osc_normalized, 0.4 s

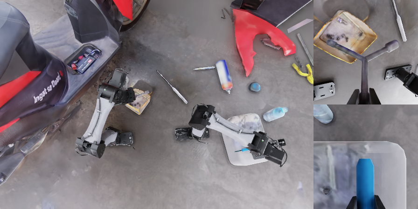R -119 -509 223, 7 -45 -89, -99 -13 -1, 22. L 175 96 233, 9 -39 -91, 7 -91 40, 14. Camera -164 -5 1298, 27 -2 -96, -8 -100 0

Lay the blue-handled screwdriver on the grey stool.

[-0.002, -0.002, -0.093, 0.001, 0.001, 0.001, 1.00, -0.022, 0.035, -0.231, 0.006, 0.026, 0.017, 1.00]
